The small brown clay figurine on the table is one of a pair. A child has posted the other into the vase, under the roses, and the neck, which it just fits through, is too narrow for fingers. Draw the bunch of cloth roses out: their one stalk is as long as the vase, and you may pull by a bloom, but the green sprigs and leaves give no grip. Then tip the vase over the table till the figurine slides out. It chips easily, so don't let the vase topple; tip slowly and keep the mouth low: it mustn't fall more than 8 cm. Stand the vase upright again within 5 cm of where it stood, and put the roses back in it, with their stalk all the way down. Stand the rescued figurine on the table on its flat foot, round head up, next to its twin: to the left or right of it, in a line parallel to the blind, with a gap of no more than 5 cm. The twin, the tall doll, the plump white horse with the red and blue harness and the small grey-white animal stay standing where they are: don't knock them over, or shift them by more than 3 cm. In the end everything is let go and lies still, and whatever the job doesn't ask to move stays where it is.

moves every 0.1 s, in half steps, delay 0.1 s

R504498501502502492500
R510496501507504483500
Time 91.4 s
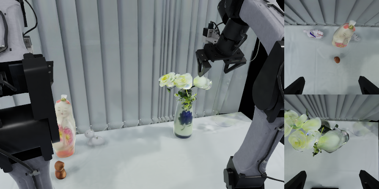C526 R556562425488589545596499528092 L424561390488588546596499526092

R501492496512500472500
R493486489518498466500
R486476483524496461500
R489468482530498461500
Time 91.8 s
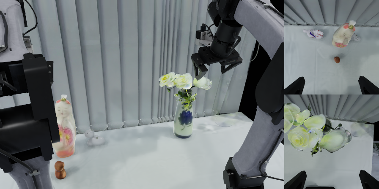C526 R552562423498588547592484535092 L424561390488588546596499526092

R489468488533500460500
R490472493533502460500
R483476501533502460500
R481482507535502460500
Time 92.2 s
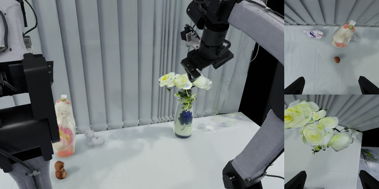C526 R546560420508582556585465540092 L424561390488588546596499526092

R478486510535500460500
R475490513535500460500
R471488514537500461500
R468492518537500461500
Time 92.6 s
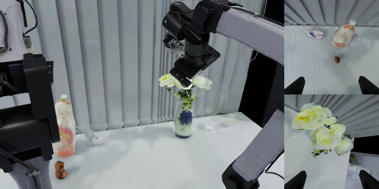C526 R539561419517572567571444542092 L424561390488588546596499526092

R463494520535498460500
R460494522534498462500
R459492525536496463500
R459494525536496463500
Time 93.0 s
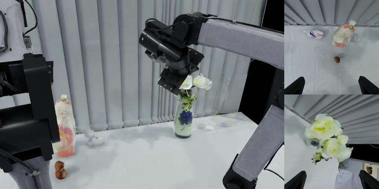C526 R530564420525560576555427540092 L424561390488588546596499526092

R464496529534494464492
R470496531531494467492
R479492527527496473495
R483492522524498476495
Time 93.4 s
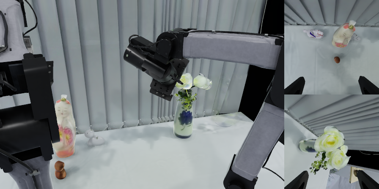C526 R524567423528547584541415534085 L424561390488588546596499526092

R482492518521498479495
R485496514517498478500
R488498513515500479500
R493496510513500483500
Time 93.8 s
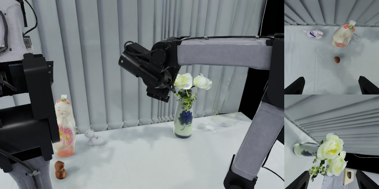C526 R520568425529540587532410530081 L424561390488588546596499526092

R493498508513500483500
R496500507511500483500
R496498505510500486500
R499494504510502488500
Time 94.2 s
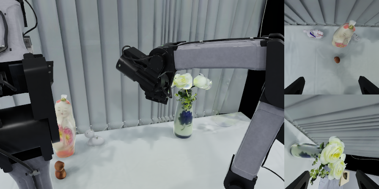C526 R519569426530536588527408529081 L424561390488588546596499526092

R501492502509502490500
R501490502509502492500
R504492501509502492500
R504492501508504494500
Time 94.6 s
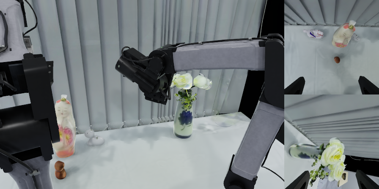C526 R518569427530535589525407528081 L424561390488588546596499526092

R504494499506504495500
R504494501
R502496501
R502496499
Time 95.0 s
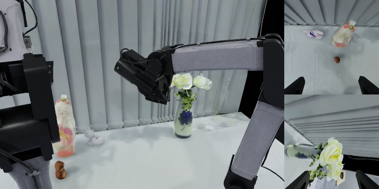C526 R519569427532532589523406525081 L424561390488588546596499526092

hold
hold
hold
R492498512500496500500
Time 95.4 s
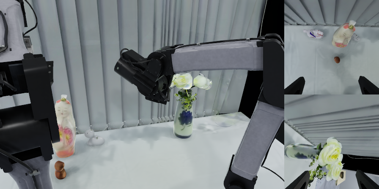C526 R519569427532531589524406524081 L424561390488588546596499526092

R482496524501492502500
R489502543501492504500
R500510556501492504500
R514520565499494504500
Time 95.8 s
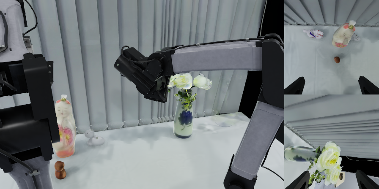C526 R518569430532530590522405524081 L424561390488588546596499526092

R515518567500492506500
R512510564502492509500
R511506560503490511500
R507504552503490511500
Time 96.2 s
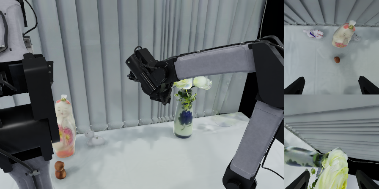C526 R524574440535531588520405525081 L424561390488588546596499526092

R505508545503492509500
R500506535502492509500
R496506528502492507500
R492508521500490506460
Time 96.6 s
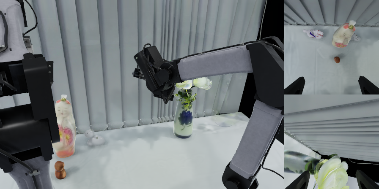C526 R527575444536531588521405524081 L424561390488588546596499526092

R489510516500490506460
R490510514500492506460
R490510512500492506460
R490508512500492506465
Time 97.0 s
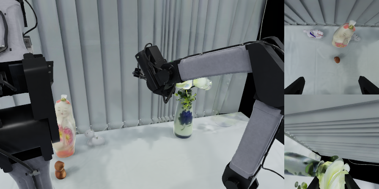C526 R527575445535531589521405524035 L424561390488588546596499526092

R491510510499492504466
R491508508499494504466
R490506505499494504466
R491506503499494504490
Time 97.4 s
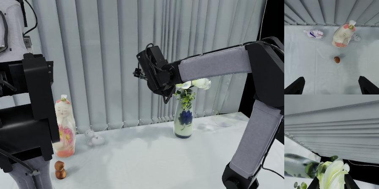C526 R527575446534530589521405524034 L424561390488588546596499526092

R493506502
R494504500 L513508504504504499500
R494504500 L527516508507506498500
R494504500 L550526515515512498500
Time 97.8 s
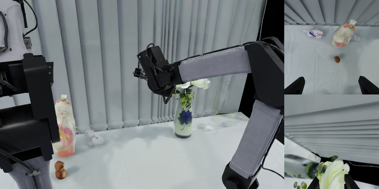C526 R527575447533530589522405524034 L425565390490589544597499526092

R494504498 L569522521525516499500
R496504499 L574514526534516500500
R497502497 L572510532536514498500
R499500496494498498490 L572510540538514497500
